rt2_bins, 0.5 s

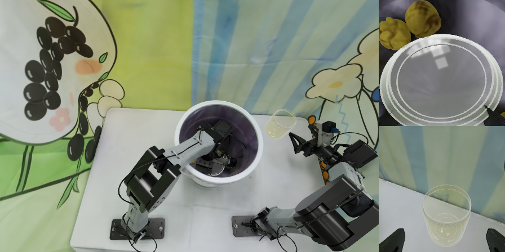R 323 -410 156, 90 34 -29, 35 -94 -1, 92. L 249 -46 27, -4 -5 -100, -94 33 2, 91. Camera 13 38 820, 46 -2 -89, -2 -100 0

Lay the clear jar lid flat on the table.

0 128 128 128 128 128 128 0 130 128 146 119 124 135 12
